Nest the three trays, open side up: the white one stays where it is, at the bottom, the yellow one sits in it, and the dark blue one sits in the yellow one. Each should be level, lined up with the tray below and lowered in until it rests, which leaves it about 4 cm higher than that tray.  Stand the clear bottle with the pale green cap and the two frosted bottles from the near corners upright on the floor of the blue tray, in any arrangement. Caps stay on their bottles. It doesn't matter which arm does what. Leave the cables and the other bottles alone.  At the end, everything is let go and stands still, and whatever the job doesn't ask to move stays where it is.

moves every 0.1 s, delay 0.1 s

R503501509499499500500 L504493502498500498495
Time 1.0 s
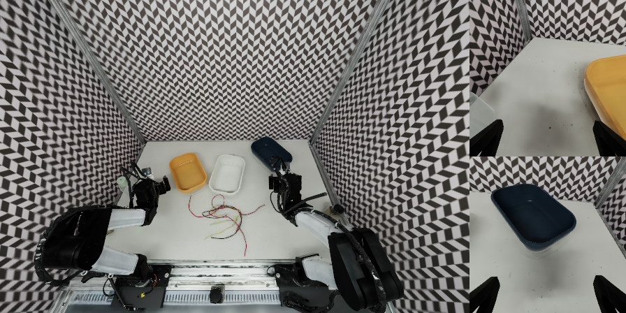C550 R559666360513542590599485493095 L398676360467539586594507533095

R506501518498498500500 L507486503496499496495
R510502531496493501490 L514483508492497491484
R510497541496488502490 L520480512489495487487
R509496545495483503487 L521489510484492485481
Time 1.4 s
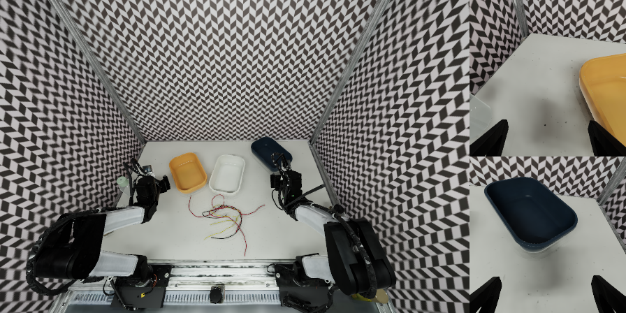C550 R562669366511547588599485496088 L402673361470545584595504532081

R505498544493480504492 L520500503478490485487
R502501542492478504488 L518507498476489485480
R501503540491477504491 L518511496474489485487
R501505538490476504488 L518516495472489486480
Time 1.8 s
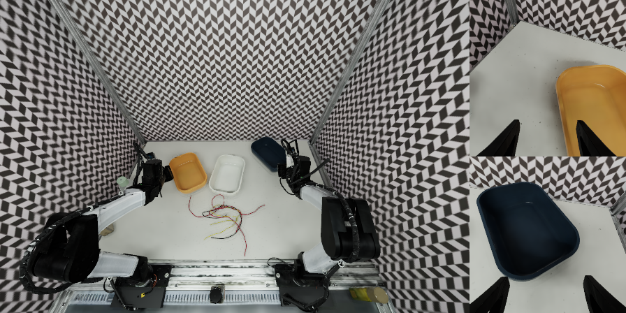C550 R567668381497552585599488511072 L410667368474560575592493537056

R502505536490476504492 L520516494472489486487
R502505535490476504488 L518522492479493490492
R502505533489477505491 L515527489485497494500
R502506531488477505488 L508524486490498497500
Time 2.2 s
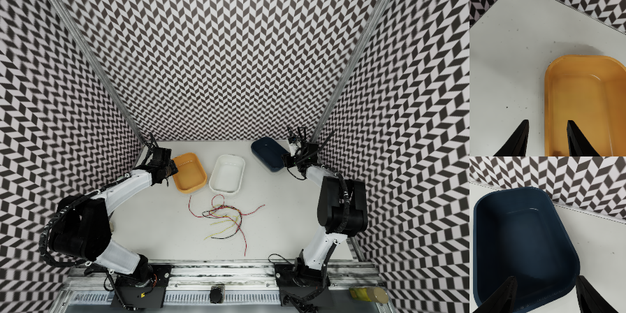C550 R571668396479558579595492531057 L415670370477577559588490546040

R502507527487477505492 L504515491494499498500
R499508513489482505500 L502508493496499499500
R497511506489485505493 L501506494496500500500
R496513503489487505493 L500506494496500500500
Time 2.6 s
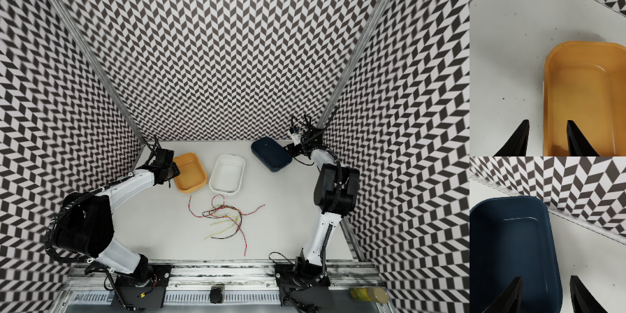C550 R574668408465563570588497547046 L417674369478580556587490548040

R498510509492488505500 L500506494497500501500
R500509506493490505500 L500505495
R500508499493493504500 L500504497
R499508497494495504500 L500503497
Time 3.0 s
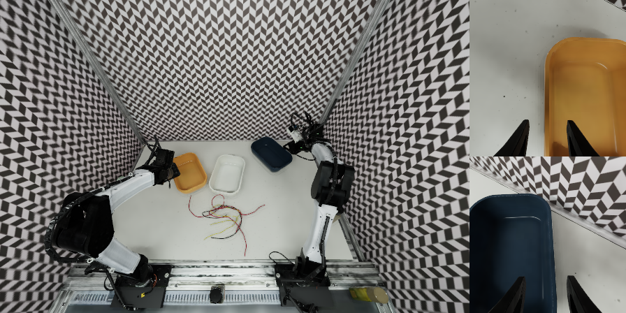C550 R575670413458565563583501555041 L417674368479581555587491548040

R498509497495497503500 L499503498
R498510499497497503500
R499511501497498503500
R500511502498498503500
